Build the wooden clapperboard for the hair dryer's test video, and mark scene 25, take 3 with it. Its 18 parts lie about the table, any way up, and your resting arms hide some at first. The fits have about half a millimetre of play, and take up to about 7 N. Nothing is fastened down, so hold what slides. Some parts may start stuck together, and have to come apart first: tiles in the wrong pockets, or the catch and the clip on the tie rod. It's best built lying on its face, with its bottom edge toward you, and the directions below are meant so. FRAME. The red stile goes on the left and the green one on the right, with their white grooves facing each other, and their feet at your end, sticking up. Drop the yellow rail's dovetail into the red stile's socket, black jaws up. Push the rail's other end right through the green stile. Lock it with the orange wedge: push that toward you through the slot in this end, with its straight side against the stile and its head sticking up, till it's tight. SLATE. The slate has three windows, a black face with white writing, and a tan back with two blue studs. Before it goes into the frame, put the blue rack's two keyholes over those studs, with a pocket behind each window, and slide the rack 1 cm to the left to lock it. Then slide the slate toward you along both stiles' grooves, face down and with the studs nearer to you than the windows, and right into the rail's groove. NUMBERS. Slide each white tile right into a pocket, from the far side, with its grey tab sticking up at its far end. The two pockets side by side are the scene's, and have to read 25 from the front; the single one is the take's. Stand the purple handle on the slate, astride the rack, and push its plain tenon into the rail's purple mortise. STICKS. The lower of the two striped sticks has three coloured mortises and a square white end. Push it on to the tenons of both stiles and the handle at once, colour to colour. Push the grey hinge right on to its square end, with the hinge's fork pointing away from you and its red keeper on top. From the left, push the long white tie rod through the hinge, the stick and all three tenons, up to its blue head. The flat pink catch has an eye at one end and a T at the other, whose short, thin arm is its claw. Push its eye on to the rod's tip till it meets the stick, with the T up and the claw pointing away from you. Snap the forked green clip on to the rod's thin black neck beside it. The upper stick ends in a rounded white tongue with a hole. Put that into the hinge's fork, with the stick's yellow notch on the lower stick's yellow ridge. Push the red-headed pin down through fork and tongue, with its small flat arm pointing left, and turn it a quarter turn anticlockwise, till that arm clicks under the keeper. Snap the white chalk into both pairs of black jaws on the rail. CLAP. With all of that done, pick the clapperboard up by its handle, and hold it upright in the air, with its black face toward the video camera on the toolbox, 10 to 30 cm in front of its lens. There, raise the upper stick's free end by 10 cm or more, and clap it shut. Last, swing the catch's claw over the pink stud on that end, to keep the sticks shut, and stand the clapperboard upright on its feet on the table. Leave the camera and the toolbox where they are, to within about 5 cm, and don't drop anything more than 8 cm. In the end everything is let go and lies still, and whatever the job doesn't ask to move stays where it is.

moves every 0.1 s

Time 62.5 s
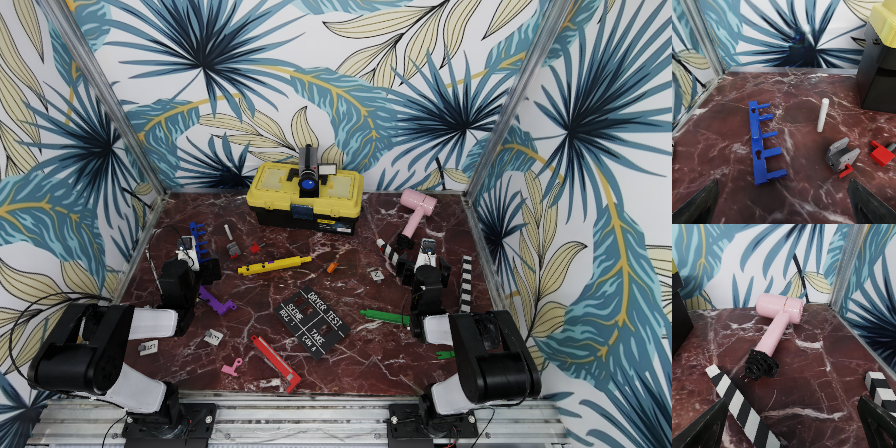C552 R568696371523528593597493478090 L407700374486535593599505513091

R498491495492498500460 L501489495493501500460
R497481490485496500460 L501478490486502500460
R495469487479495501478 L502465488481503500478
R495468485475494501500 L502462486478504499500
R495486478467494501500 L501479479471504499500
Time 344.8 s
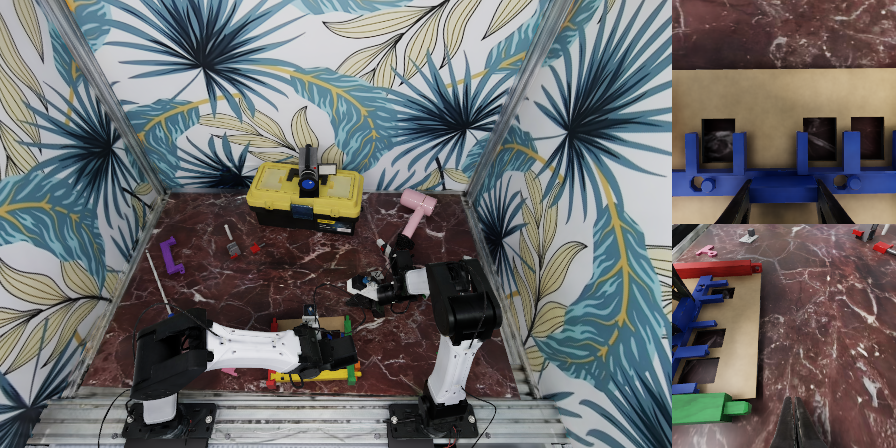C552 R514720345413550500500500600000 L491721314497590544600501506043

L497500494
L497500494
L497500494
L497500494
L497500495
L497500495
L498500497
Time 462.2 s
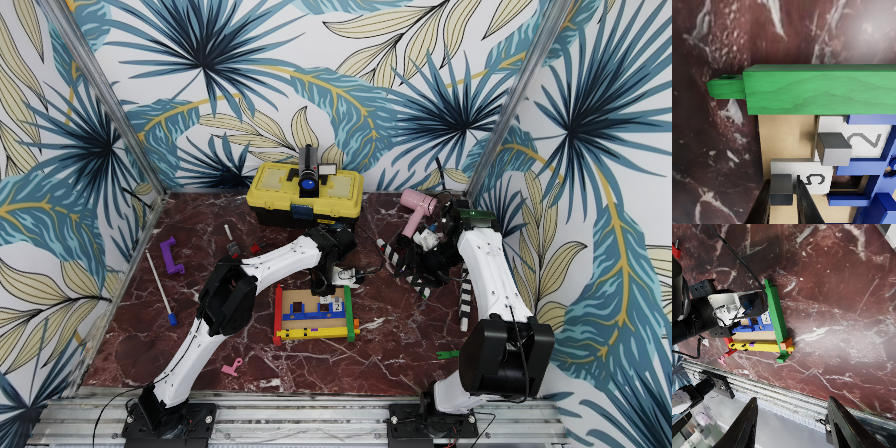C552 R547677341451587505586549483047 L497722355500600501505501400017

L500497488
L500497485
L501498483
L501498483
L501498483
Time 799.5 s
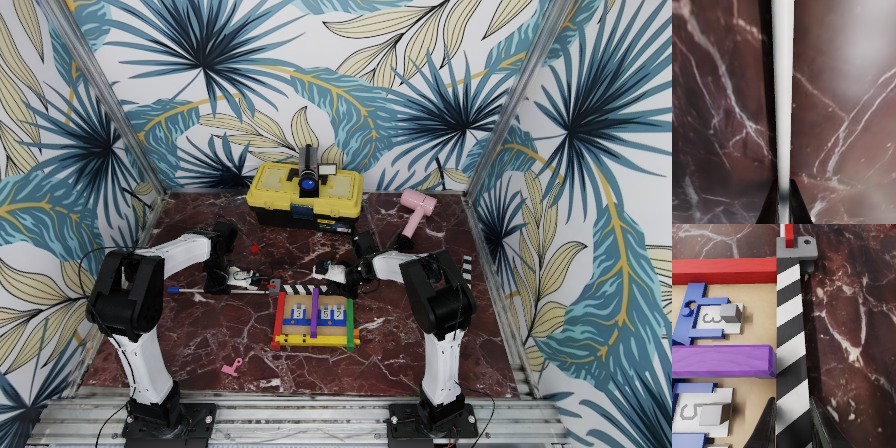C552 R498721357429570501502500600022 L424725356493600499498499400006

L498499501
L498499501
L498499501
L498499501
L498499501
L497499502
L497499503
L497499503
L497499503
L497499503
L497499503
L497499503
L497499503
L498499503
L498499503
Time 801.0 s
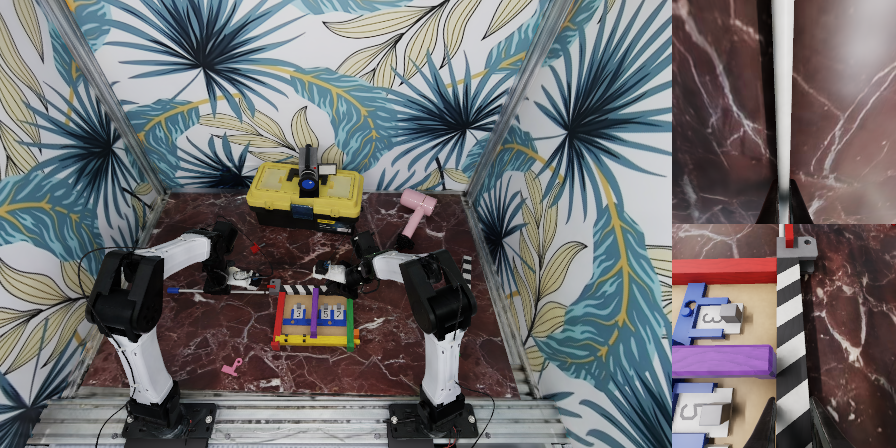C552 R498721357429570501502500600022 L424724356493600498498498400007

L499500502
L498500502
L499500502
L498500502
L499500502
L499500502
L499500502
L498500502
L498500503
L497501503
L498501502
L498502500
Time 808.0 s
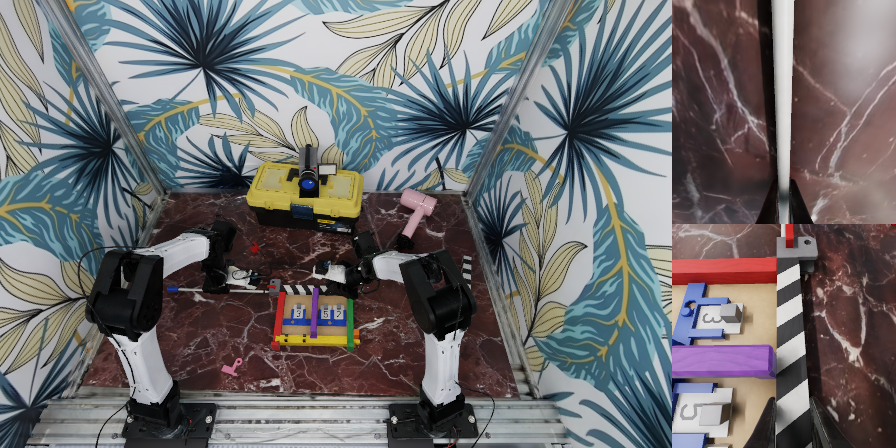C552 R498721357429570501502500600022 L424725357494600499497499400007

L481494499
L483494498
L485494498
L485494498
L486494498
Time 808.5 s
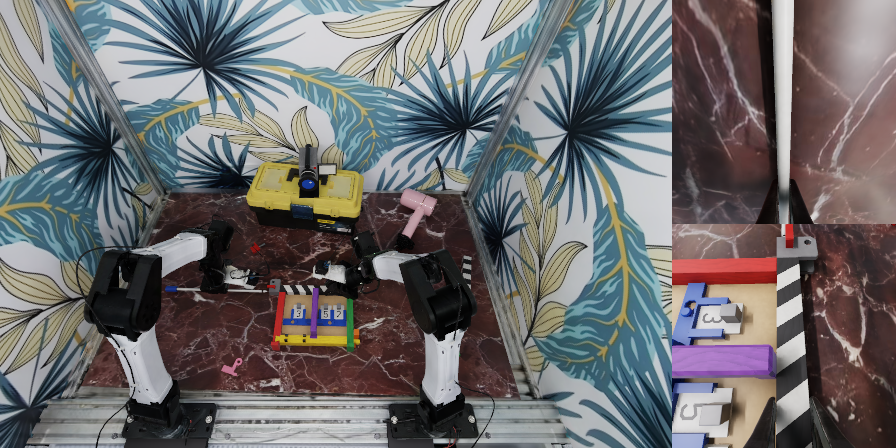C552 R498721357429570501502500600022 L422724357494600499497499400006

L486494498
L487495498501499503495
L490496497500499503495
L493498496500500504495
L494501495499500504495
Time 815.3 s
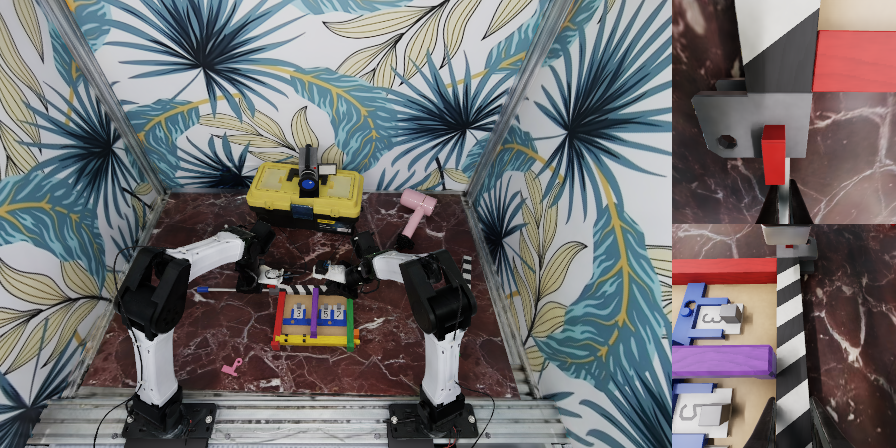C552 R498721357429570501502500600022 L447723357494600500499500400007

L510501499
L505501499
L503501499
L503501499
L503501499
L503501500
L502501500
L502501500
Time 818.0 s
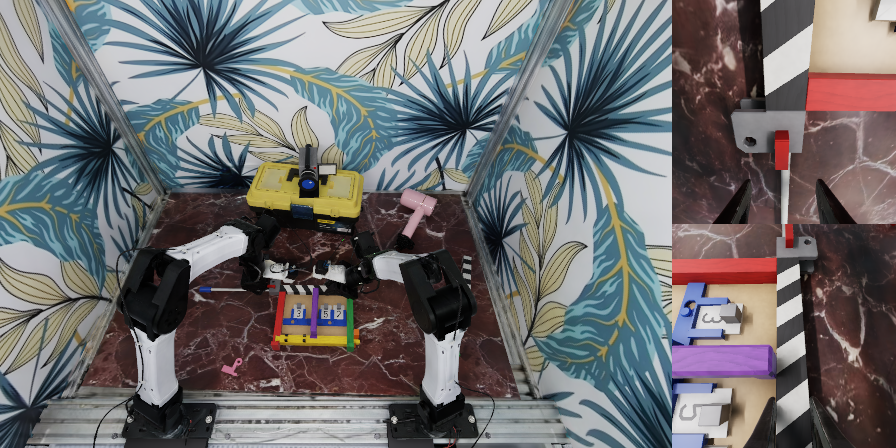C552 R498721357429570501502500600022 L450717357499600497500497400045

L458477497494503492500
L452482498494504490500
L455485495495506487500
L457487493495507486500
L455489492496507483500
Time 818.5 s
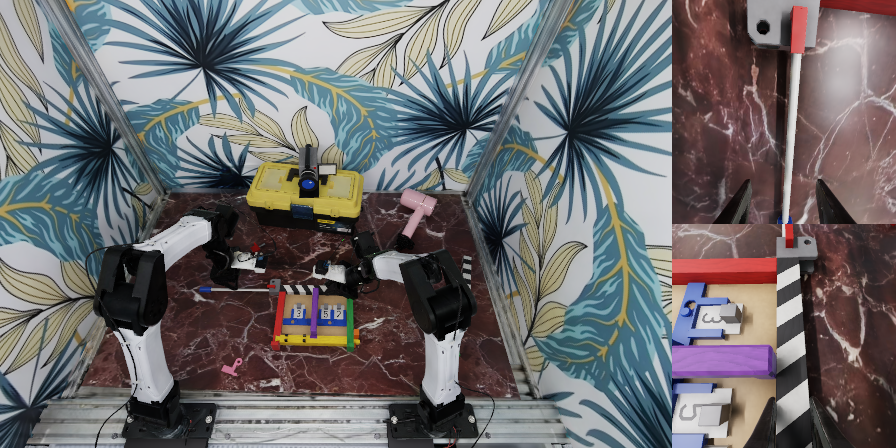C552 R498721357429570501502500600022 L433714359515598489503488401045

L455489490498507482500
L462491489499507483500
L462492488501507482500
L463493488503507480500
L468495487503506482500
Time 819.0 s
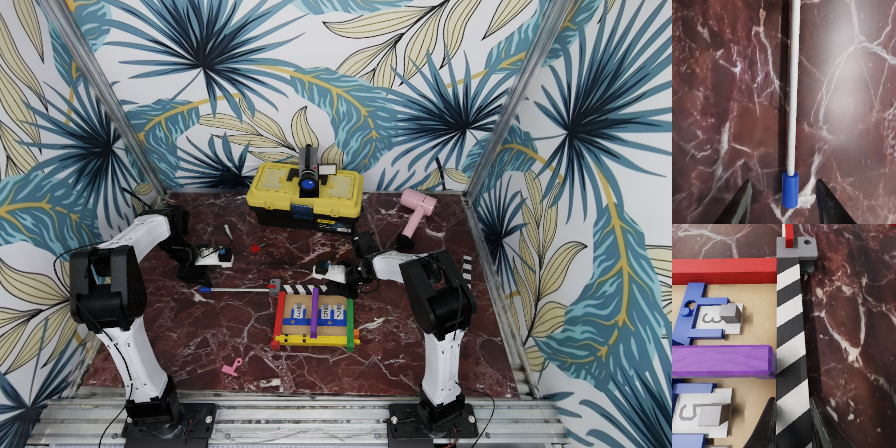C552 R498721357429570501502500600022 L415712360536593492502490400045

L471498487504505484500
L478500488504505485500
L482500488504505487500
L484501488503504488500
L487500488502504491500
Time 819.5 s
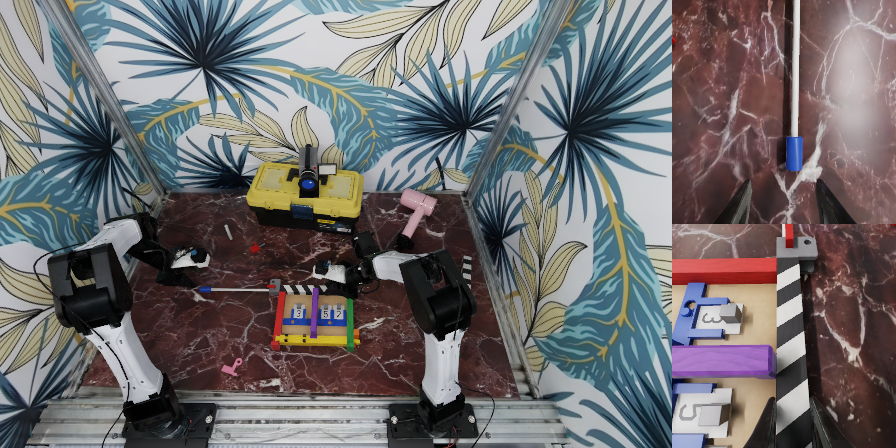C552 R498721357429570501502500600022 L406712360550586499502498400045

L494503488501504493500
L500505488500504495500
L503507489500504496500
L502509489500503496500
L501511491500502497500
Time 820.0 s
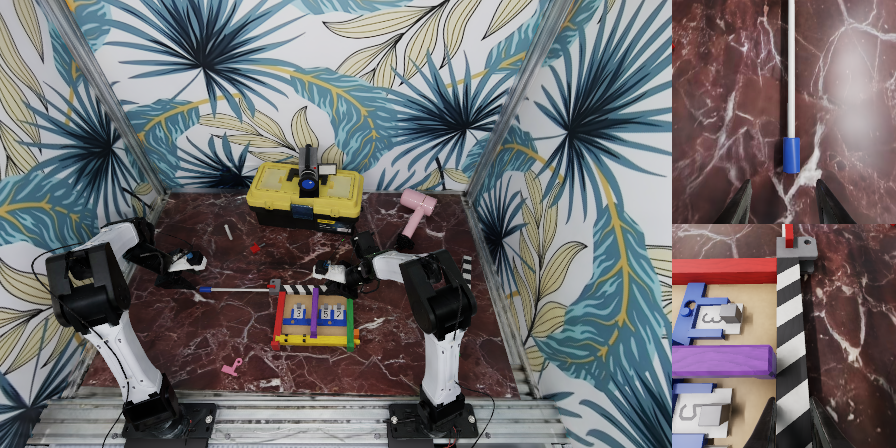C552 R498721357429570501502500600022 L406714359555583499500499400045

L500510492500502497500
L499508492
L498505492
L497503491
L497502491
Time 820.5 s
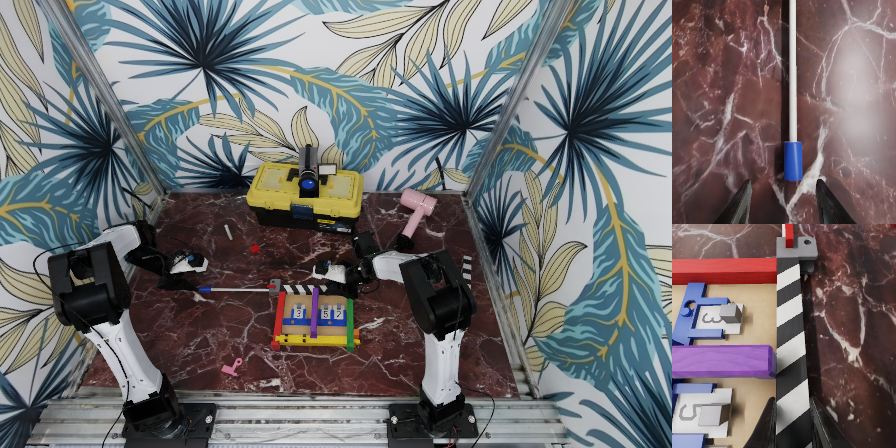C552 R498721357429570501502500600022 L407716359557582500500500400045

L497502491
L497501492
L499500494
L500500495
L501500495
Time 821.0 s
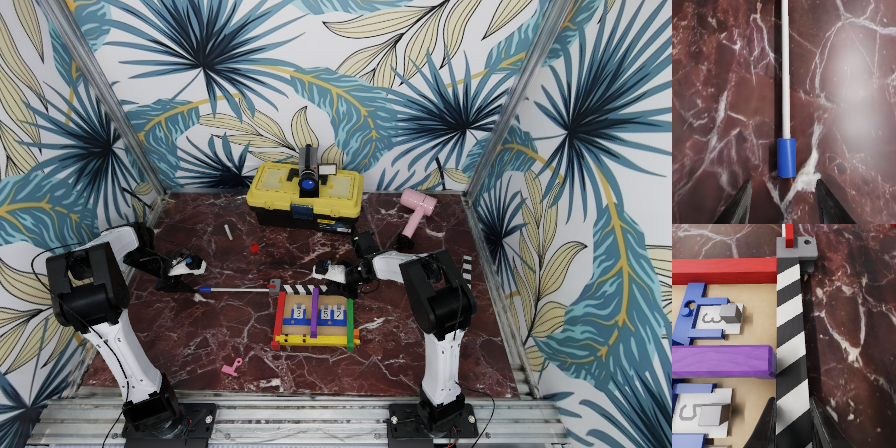C552 R498721357429570501502500600022 L406716358557582499498500400045

L500500497
hold
hold
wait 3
L503505501
L506510500
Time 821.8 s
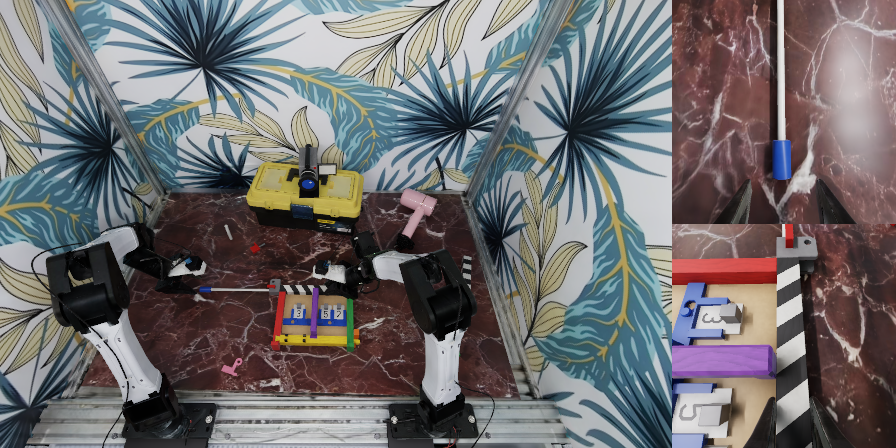C552 R498721357429570501502500600022 L406717357558582498498499400045

L508513501
L506510503
L506509505502499502500
L507509505
L508510504
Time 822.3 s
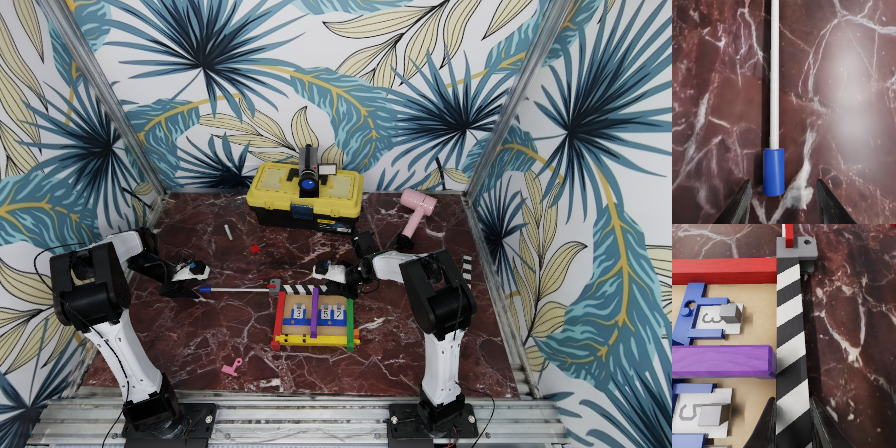C552 R498721357429570501502500600022 L408720355558582497499498400045

L507509506
L506509507
L505507506
L504505505
L503504505
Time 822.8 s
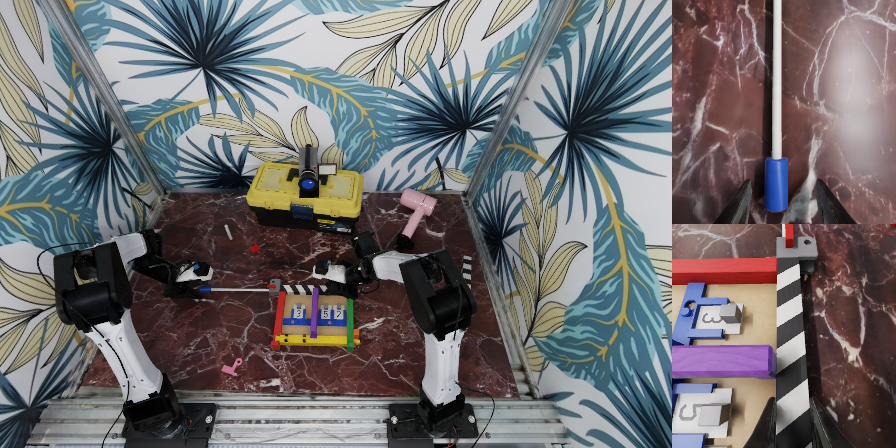C552 R498721357429570501502500600022 L409722356557582499499499400045

L503503504
L503503504
L503503504500500501462
L502503503500500501462
L501502502500500501481
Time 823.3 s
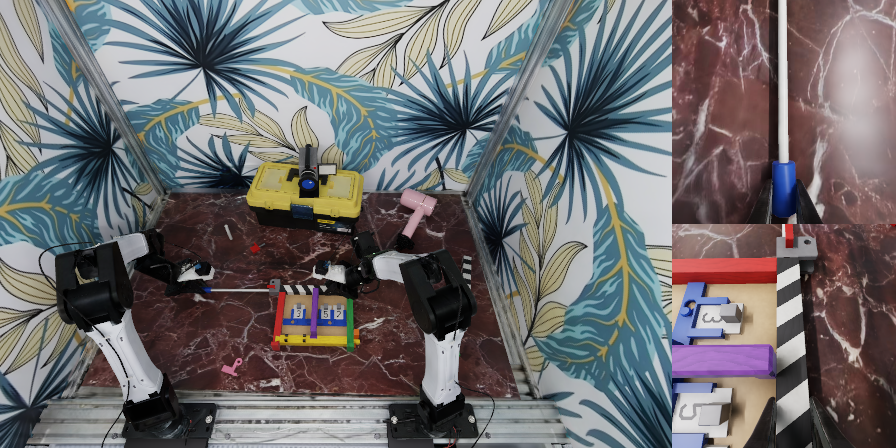C552 R498721357429570501501500600022 L410723357557582499499500400015

L500501501500500501493
L500501501500500501493
L500501501500500501493
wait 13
L500500500500500500507
L501499500
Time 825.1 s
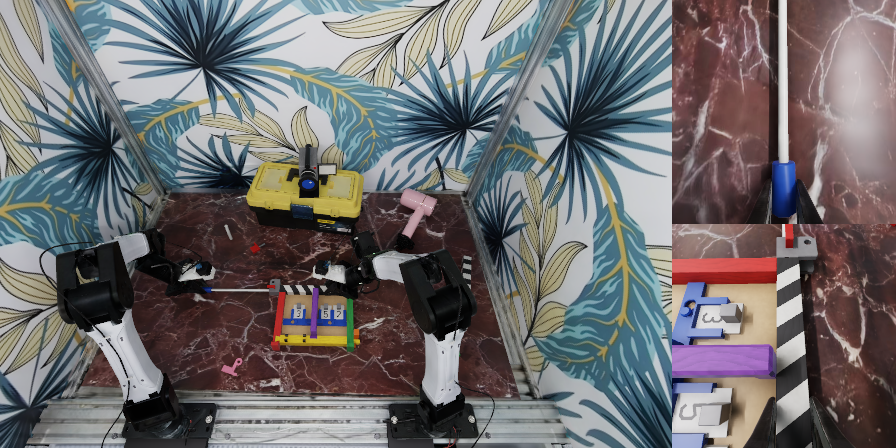C552 R498721357429570501501500600022 L410723357556583499499499400016

L504498500
L507498500
L510498500
L513498500
L517498499
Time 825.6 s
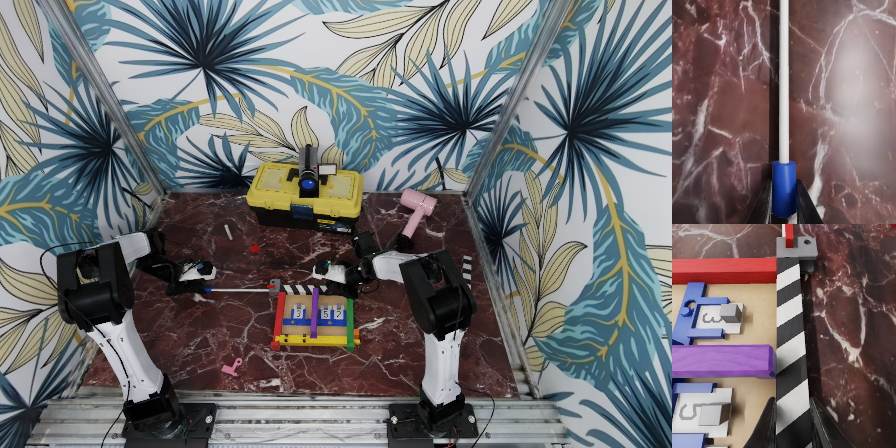C552 R498721357429570501501500600022 L410723357554584499500498400016

L520498499
L526498499501501497500
L532498499500501495500
L539498498500501494500
L546497497500501492500
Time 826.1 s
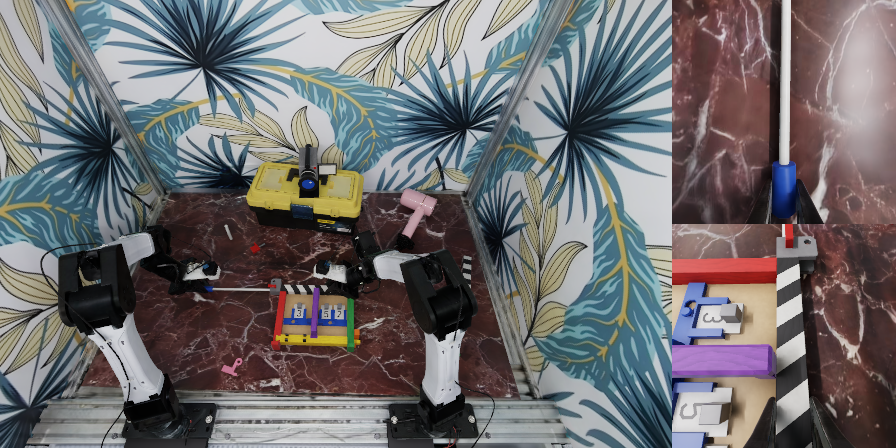C552 R499721357429571501502501600022 L411723358547588501500501400016

L552497496499501490500
R497501499 L557496495498501487500
R495501498 L562496492497502485500
R493502497 L567495490496502483500
R491502497 L573495487495502480500
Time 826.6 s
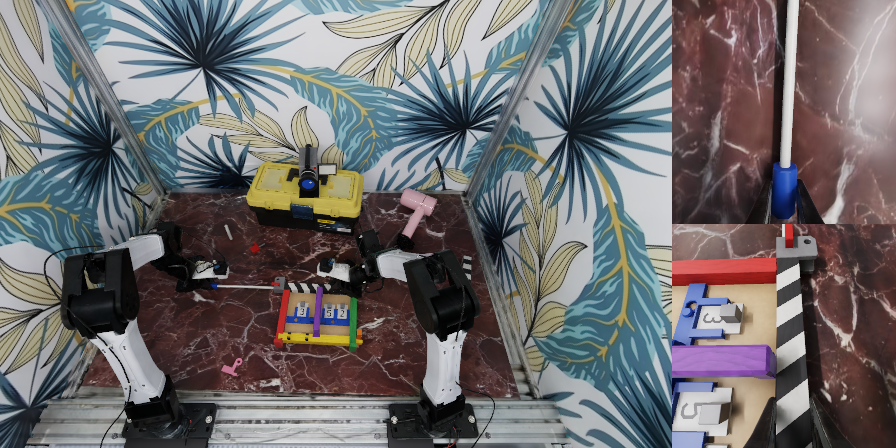C552 R502721358430571502505502600022 L414724361538592506501506400016

R489502496501497501490 L570494485493503478500
R487502495501496501490 L575494482492503476500
R485503495501496501490 L573493480491504474500
R485503494501496501490 L572493479491504473500
R484503494501496501490 L571492478491505472500
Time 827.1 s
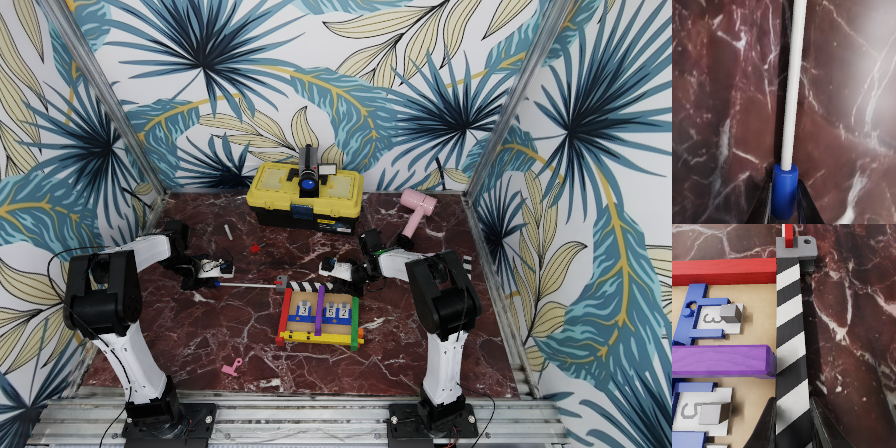C552 R503721358430572503506502600022 L415724362533594508503508400017

R484503494501495501490 L571492478491505471500
R484503494501495501490 L571492478491505471500
R483503494501495501490 L571492478491505471500
R483503494501495501490 L570492477491505471500
R483503494501495501490 L570492477491505471500
R483503494501495501490 L570492477491505471500
R483503494501495501490 L570492477491505470500
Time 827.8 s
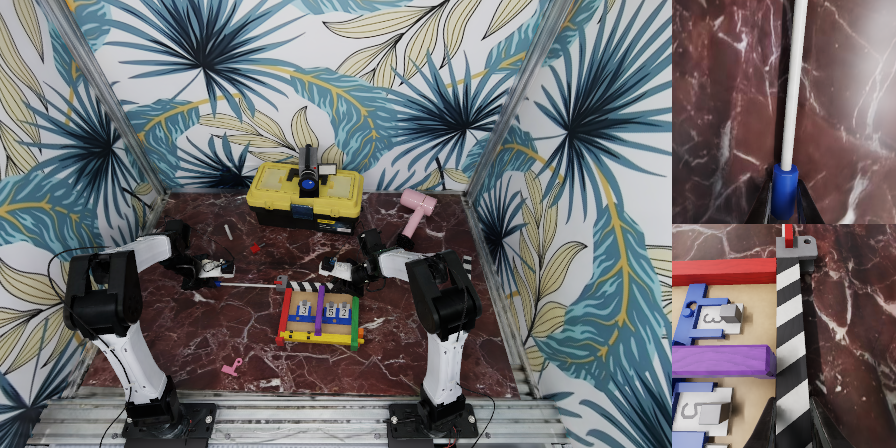C552 R503721358430572503506502600022 L416724363532594509503508400017

R483503494501495501490 L569492477491505470500
R483503494501495502490 L569492477491505470500
R483503494501495502490 L569492477491506470500
R483503494501495501490 L500500500500500500500
R483503494501495501490
R483503493501495502490 L504500499
R483503494501495502490 L504500498
R483503494501495502490 L503499498497502491500
R483503493501495502490 L501497499494504483500
R484503493501495501490 L501496499492505475500
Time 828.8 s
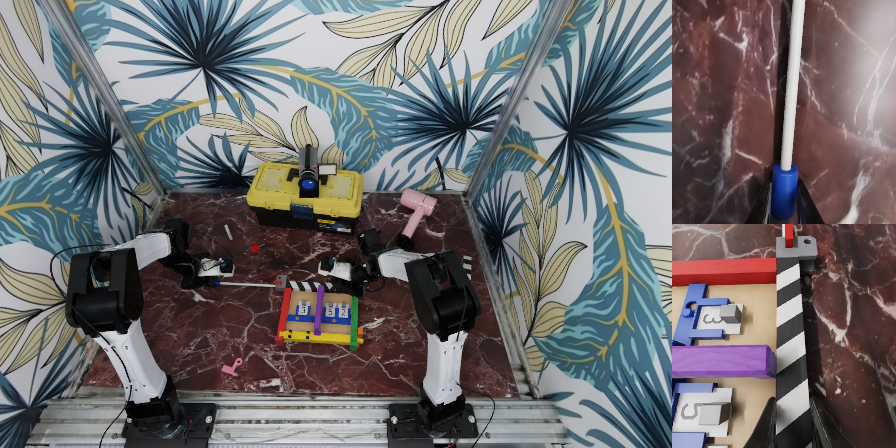C552 R502721359430572503506502600022 L415724363536593505501506400017

R485503493501495501490 L503495497491506469500
R487503493501495502490 L505495495494504475500
R488503493501495502490 L506495494496502482500
R489503492500495502490 L506495494498500489500
R490503492500495502490 L506495495498500491500
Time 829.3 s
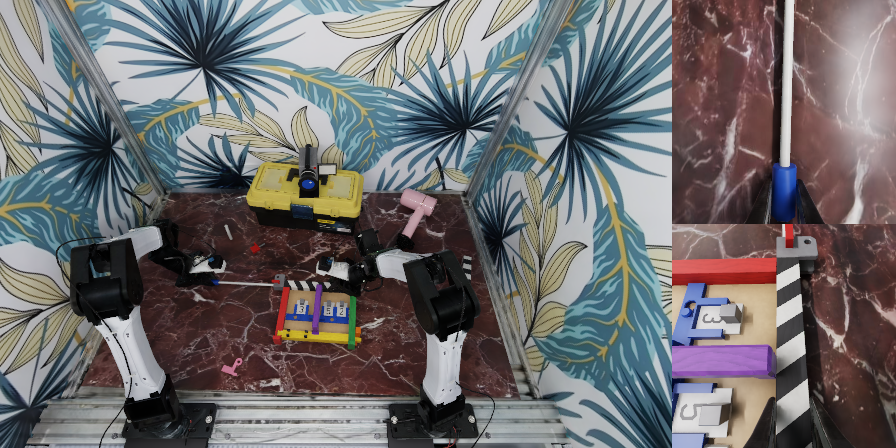C552 R501721359430572504506500600022 L414724364551586499497501400017

R490503492500495502490 L507496496498499492500
R490503492500495502490 L507496496498499492500
R490503492500495502490 L507496496498499492500
R491503492500495502490 L507496496498499493500
R491503492500495502490 L507496496498499494500
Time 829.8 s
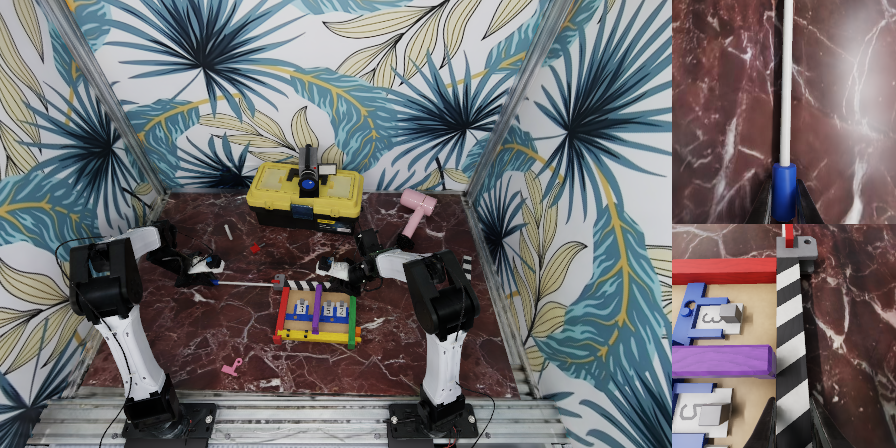C552 R501721359430572504506500600022 L414724364554584499497501400016

R491503492499495502490 L507496497498499496500
R491503491499496502490 L507496497498499497500
R491503491499496501490 L505497498499499497500
R491502491499496501490 L505497498
R491503491499496501490 L505497498
R491502491499496501490 L505497498
R491502491499496501490 L504498499
R491502491499496501490 L504498499
R491502491499496501490 L504498499
R491502491499496501490 L504498499
R491502491499496501490 L504498499
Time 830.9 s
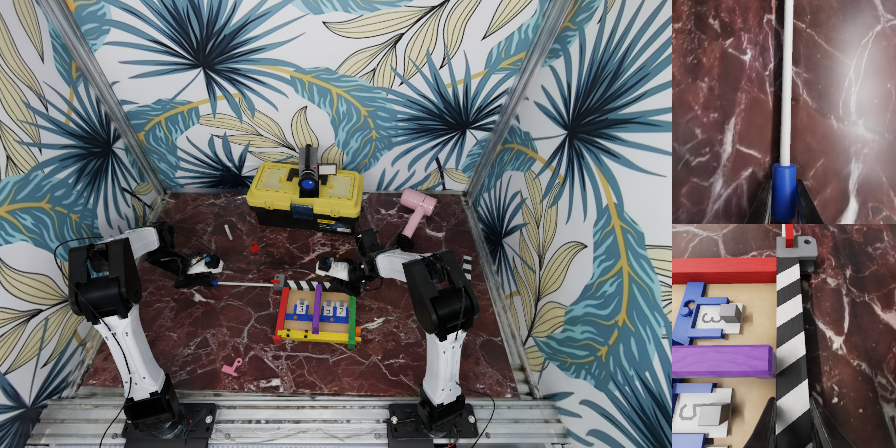C552 R501721359430571504506499600022 L414724363556583499498500400016

R491502491499496501490 L504498499
R491502491499496501490 L504498499
R491502491499496501490 L504498499
R491502491499496501490 L504498499
R493502492499497501490 L504498499
R494501493 L504498499
R496501493499499501490 L504498499
R497500494 L504498499
R498500495500500500490 L504498499
R500499496500501500490 L504498499
R500499496 L504498499
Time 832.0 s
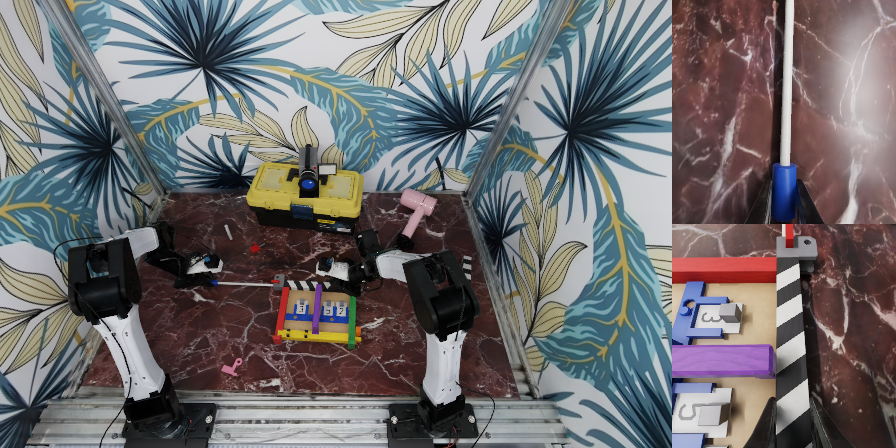C552 R501721359430571505506498600022 L414723363557582499499500400016

R499499496 L504498499
R500499496 L504498499
R500499496 L504499499
R500498496 L504498499
R500498496 L504499499
R500498496 L504499499
R499498496 L504499499
R500498496 L504499499
R499498496 L504499499
R500498496 L504499499
R499498496 L504499499
R499498496 L504499499
R500499496 L504499499
R500499496500501500490 L504499499
R500499496 L504499499
R500499496 L504499499
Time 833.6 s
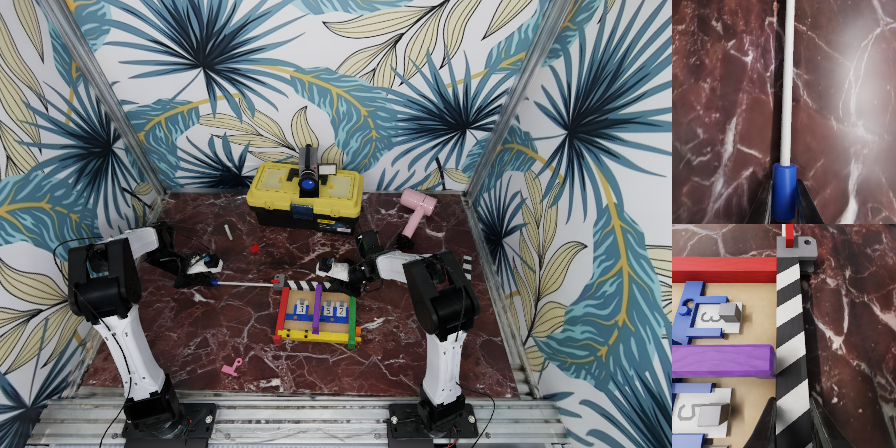C552 R501721359430571506506498600022 L414723363557582499499500400016

R500499496 L504499499
R500499497 L504499499
R500499497 L504499499
R500499496 L504499499
R500498497 L504499499
R500499497 L504499499
R500499497 L504499499
R500499497 L504499499
R500498497 L504499499
R500499497 L504499499
R500499496 L504499499
R500498497 L505499499
R500499496 L507498499
R500498497 L508498499
R500499497 L509497499
R500498497 L511497500
R500499497 L512496500
R500499497 L512495499
R500498496 L512494497
R500498497 L512495496
R500499496 L512497495
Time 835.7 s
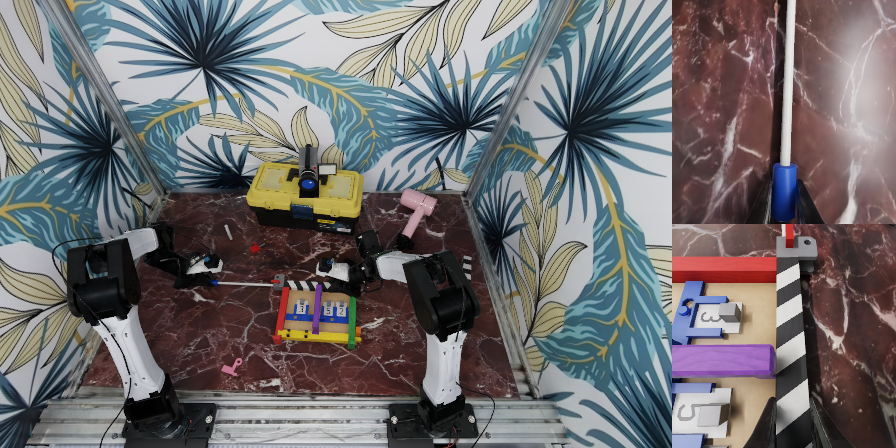C552 R501721359430571506506497600022 L414723363557582501500501400017

R500499497 L512498497
R500499496 L512498498
R500498497 L512498498498502499500
R500499497 L512497498498502499500
R500498497 L515497498498502499500
R500498496 L518496498498502499500
R500499496 L521496498498502499500
R500499497 L525496497498502499500
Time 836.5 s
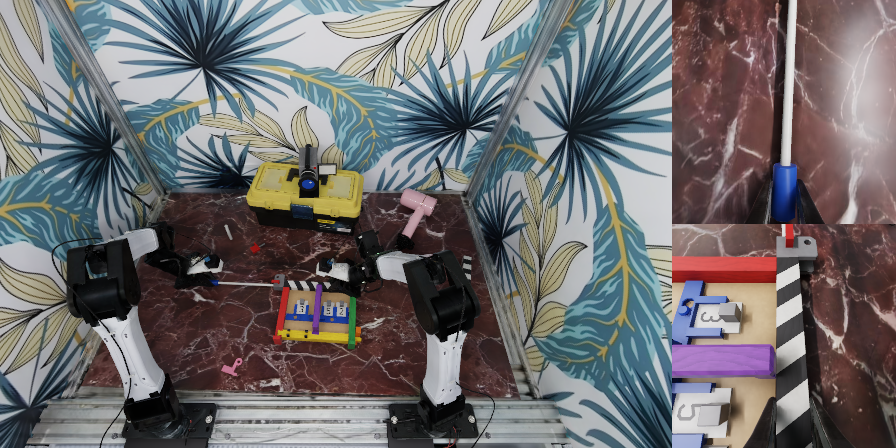C552 R501721359430571506506497600022 L415723363556583501500501400017

R500499497 L532496497498502499500
R499499497 L538496496498502499500
R499498497 L540496496498502499500
R498498497 L536496496
R498498497 L529497496
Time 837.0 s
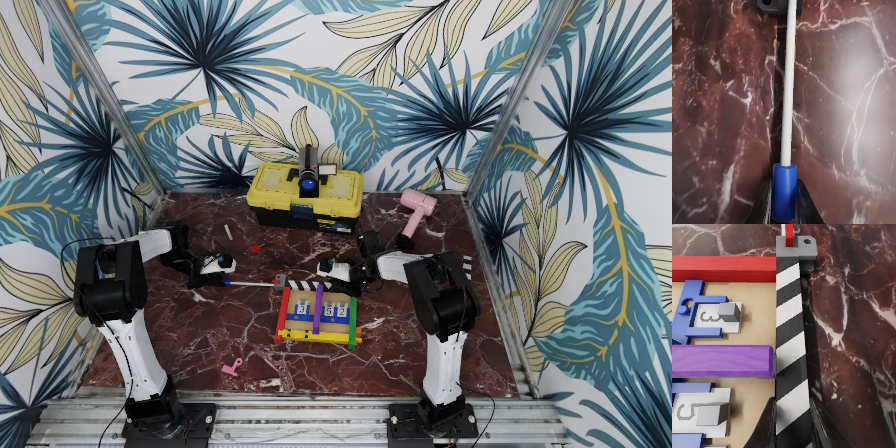C552 R502721359430571506506497600021 L425723363557582500500500400017

R497498497 L520497497
R497498497 L517497497
R498498497 L515497496
R498498497 L516497496
R498498497 L517497496
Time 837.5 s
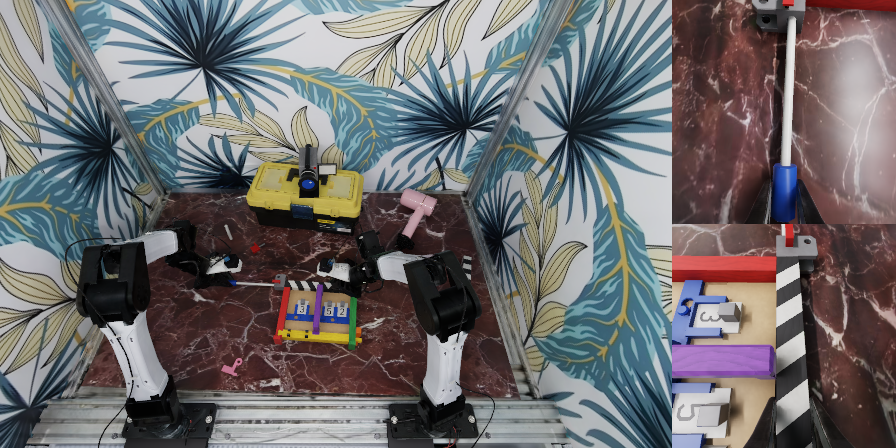C552 R502721359430571506506497600021 L429723363558582500500500400017

R498498497 L518497496
R497498497 L515497497
R498499497 L511497497
R498498497 L506497497
R498498498 L503497498
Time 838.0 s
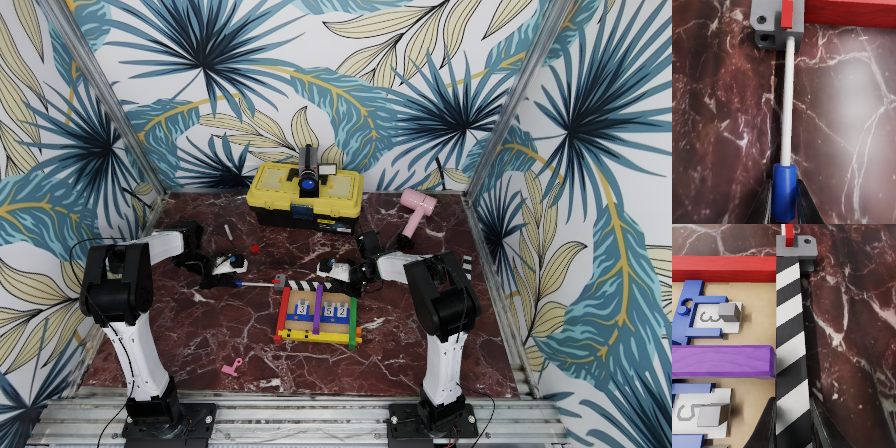C552 R502721359430571507506497600021 L432723362559581499500499400017

R498498498 L502497498
R498498498 L502497498
R498498498 L502497498
R498498498 L503497498
R498498498 L502497498
R498498498 L502497498
R498498498 L502497498
R498498498 L502497498
R498498498 L502497498
R498498498 L502497498
R498498498 L506497498
R498498498 L509497498
R498498498 L512497498
R498498498 L515497497
R498498498 L514497498501501503500
R498498498 L512497499501501503500
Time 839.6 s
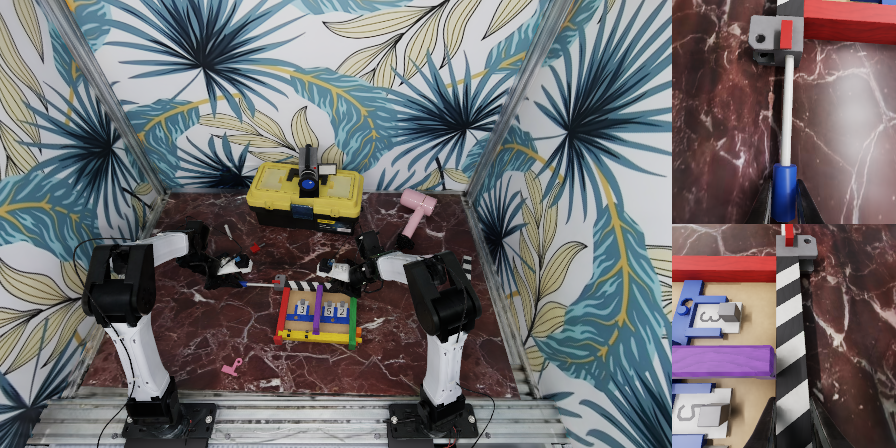C552 R501721359430571506506497600021 L437723362560580498500498400017

R498499498 L515497499501501503500
R498498498 L517497499501501504500
R498498499 L520496499502501504500
R499498500 L522496500503501505500
L523496501503501505500
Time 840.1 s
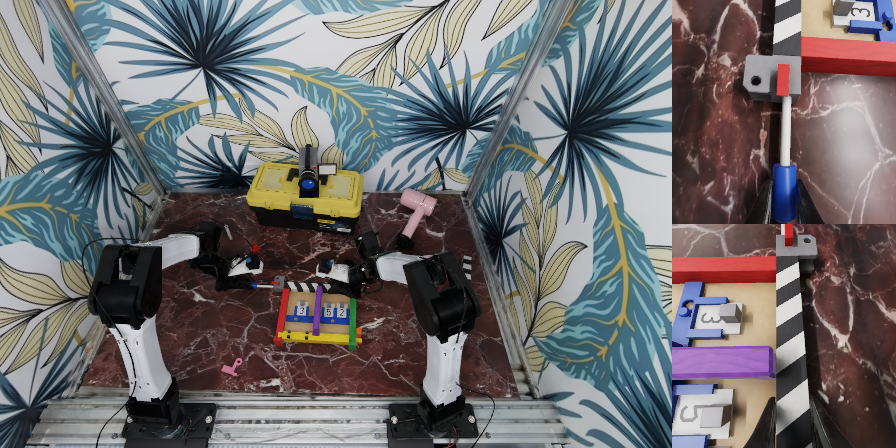C552 R501721358430572505506499600021 L445722360561579495498495400017

R500498502 L523496503504500505500
R500498503 L519496505505500505500
R501498504 L515496507506499506500
R501498504 L511496508506499506500
R501498504 L505496509507499506500
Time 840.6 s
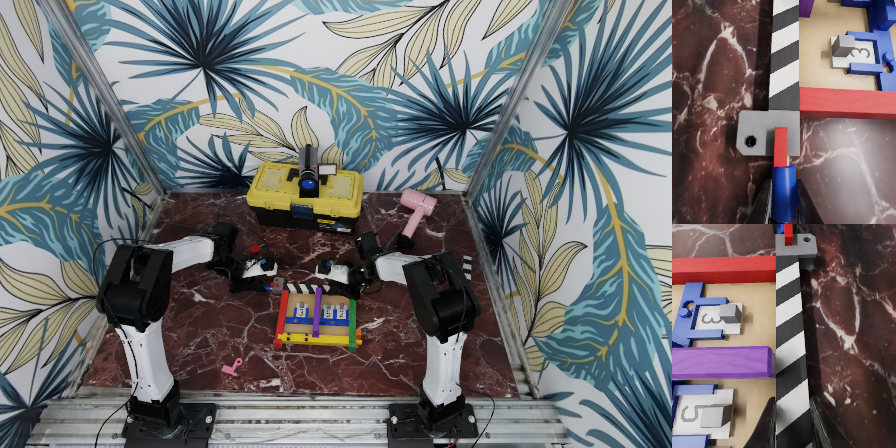C552 R501721357430572504505500600021 L455722358562578493498493400016

R501498504 L502496510507499506500
R501498505 L501496511507500507500
R501498505 L503496511507500507500
R501498505 L504496511507500507500
R501498504 L507496511508500507500
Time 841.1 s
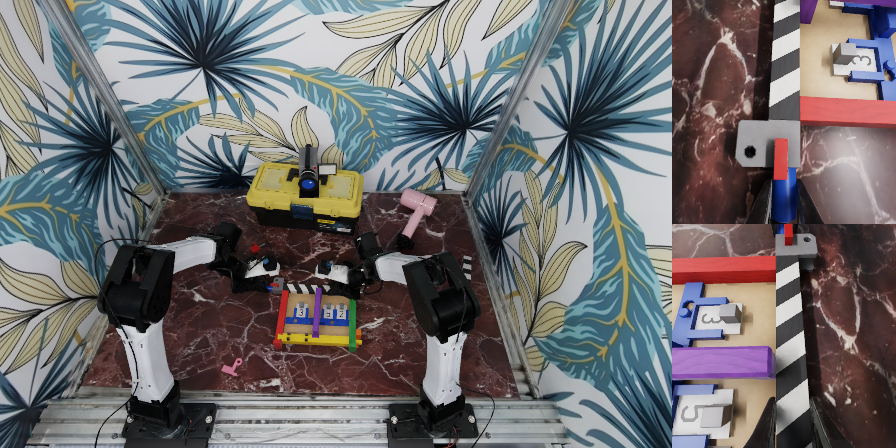C552 R501721357430572504505500600021 L456722358562578493499492400016

R501498504 L508496510508500507500
R501498504 L508496511508500506500
R500498504 L507496511508501506500
R500498504 L507496511508501505500
R500498504 L507496511509501505500
R500498504 L507496511509501505500
R500498504 L507496511509501505500
R500498504 L507496511508501505500
R500498504 L507496511508502505500
R500498504 L507496511508502505500
R500498504 L507496511509502505500
R500498504 L507496510509502505500
R499498503 L507496511509502505500
R499498503 L507496511509502505500
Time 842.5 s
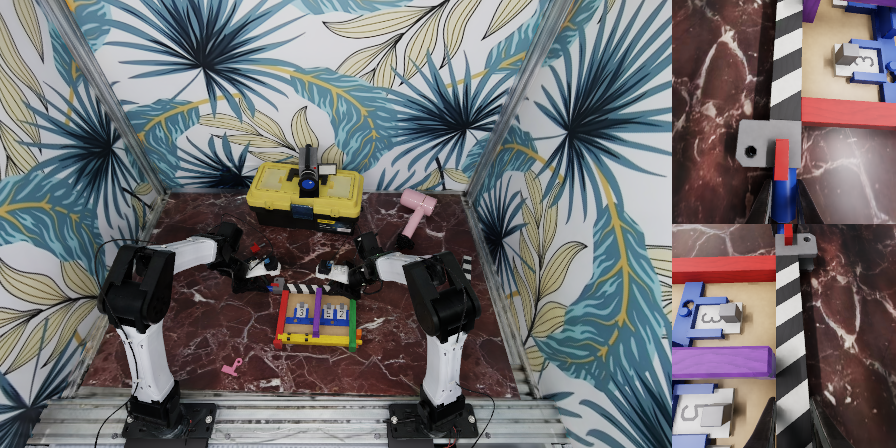C552 R501721357430572504505500600021 L456722358561579494500492400016

R499498503 L506496508506501503500
R500498503 L505497505504501502500
R499498503 L504497501502501500500
R499498503 L504497498500500499500
R499498503 L504497498
R499498503 L504497499
R499498503 L504497499500501499537
R499498503 L503497499500501499537
R499498502 L499498501502502501521
L492500508506502505500
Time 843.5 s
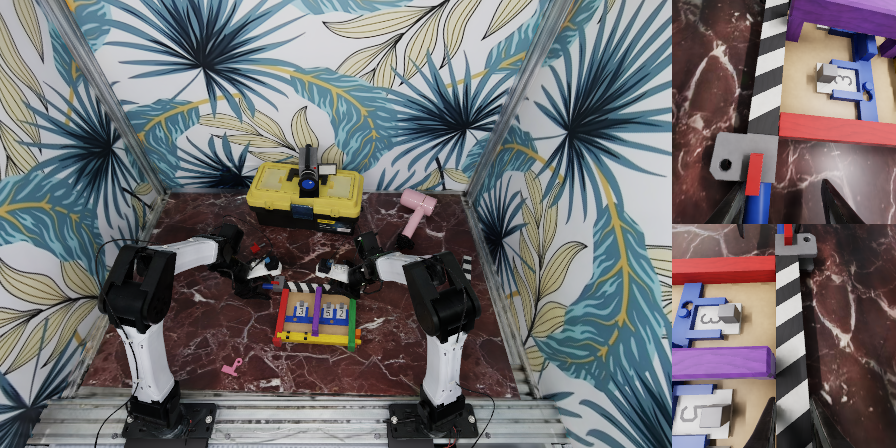C552 R501721358430572505508501600021 L459721355565575490501486401053

L488495509507502505500
L484490510507502505500
L477481510506502505500
L472474510506502506500
L474473503503498509500
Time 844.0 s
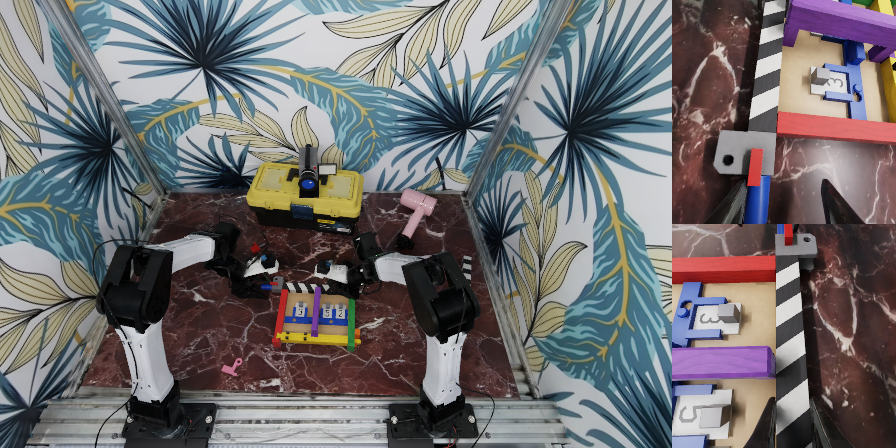C552 R500721358431572505506499600021 L457718354566574487501481402053

L478476496500494513500
R501499499 L483483491498491517500
R501499498 L484491489495488521500
R501499498 L484499487494487524500
R501499498 L483501488494486525500
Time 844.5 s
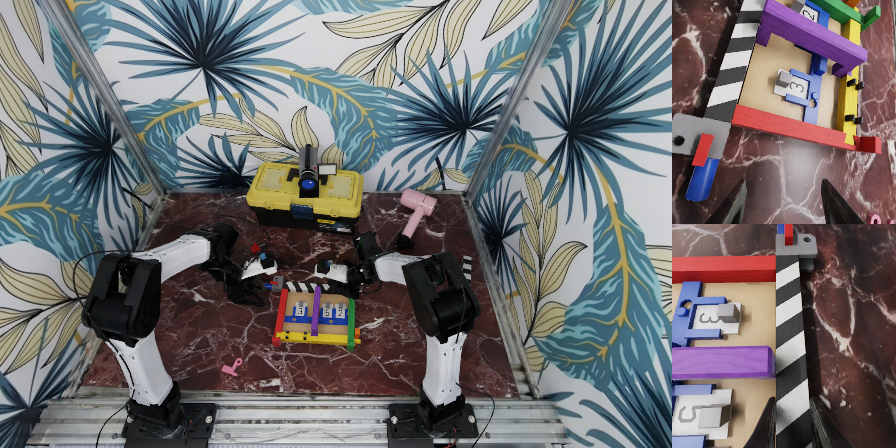C552 R500721358431572506507499600021 L457712344562576480515463408053

R501499498 L481501490496485526488
R501499498 L480500492497485526488
R500499498 L479499492498484527493
R500499498 L479500493499484528500
R499499498 L478500493500484528500
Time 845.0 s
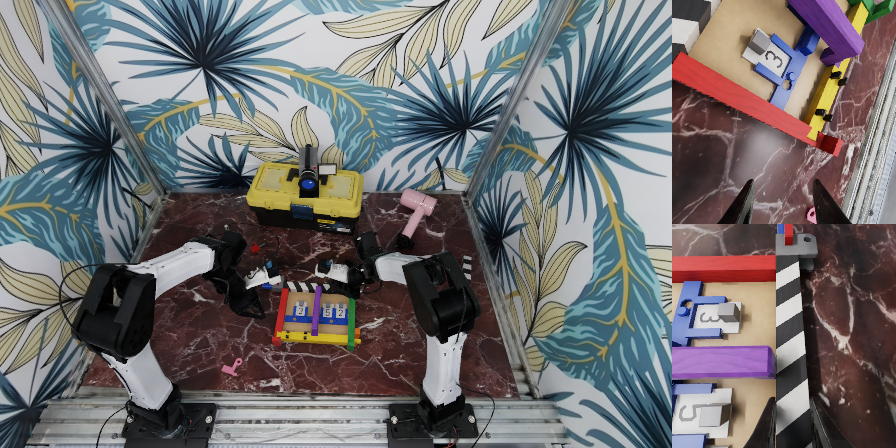C552 R501721358431572506507499600021 L457711332549583473539451422041

R499499498 L478500493501484528500
R499499498 L477500494502483529500
R499499498 L477499495503483529500
R499499498 L476499496505483529500
R499499498 L476499497506483529500
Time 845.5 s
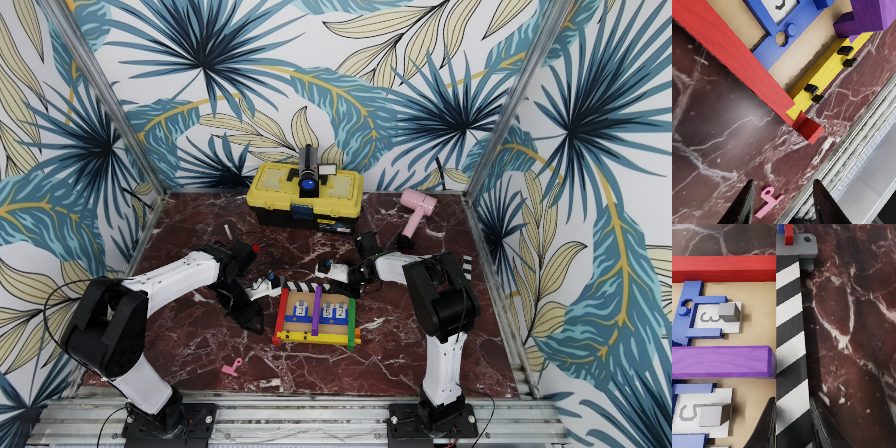C552 R501721358431572505507499600021 L456710321534588468565453440041

R499499498 L474499496507483529500
R499500498 L474499497509483529500
R499499498 L473499496510483530500
R499500498 L472498497512483530500
R499500498 L471498497514483529500
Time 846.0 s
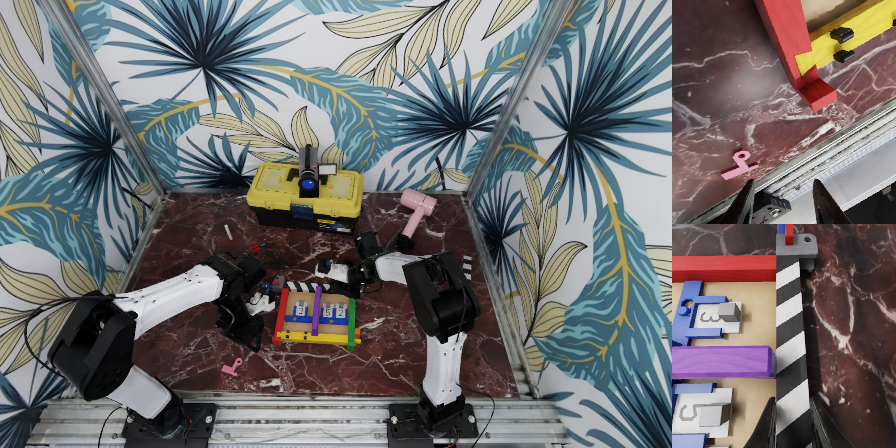C552 R501721358431572505506499600021 L453709309516593466586470459041

L470499498516483529500
L474499507516488523500
L478506515516493518500
L480512520516496514500
L482516520517499512500
